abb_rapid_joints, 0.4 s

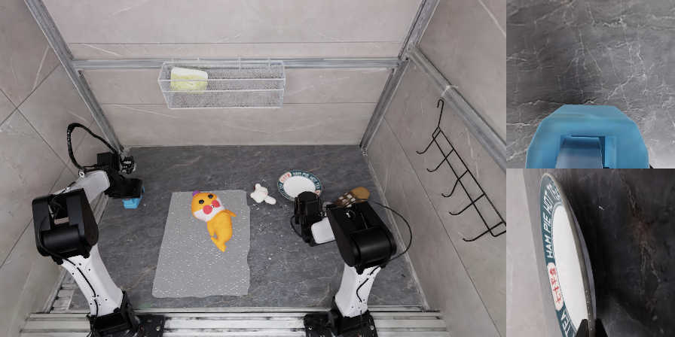R joints 14 106 33 40 14 96, 423 -243 34, 85 -4 -53, -53 -2 -85, 4. L joints 15 113 79 -33 6 12, 449 405 61, 40 0 -92, 3 -100 1, 54. Camera -125 -56 881, 65 0 -76, 0 -100 0
T_ROB_R: MoveAbsJ [14.2,106.2,33.3,39.7,14.0,96.0], vmax, fine, tool0;
T_ROB_R: g_MoveTo 4.0;
T_ROB_L: MoveAbsJ [14.8,113.4,79.3,-33.3,5.6,12.0], vmax, fine, tool0;
T_ROB_L: g_MoveTo 54.0;

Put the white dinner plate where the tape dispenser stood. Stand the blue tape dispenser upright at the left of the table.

T_ROB_R: MoveAbsJ [14.3,107.8,32.8,40.9,12.1,97.0], vmax, fine, tool0;
T_ROB_R: g_MoveTo 26.7;
T_ROB_L: MoveAbsJ [15.3,115.6,75.1,-21.3,7.5,13.1], vmax, fine, tool0;
T_ROB_L: g_MoveTo 13.5;
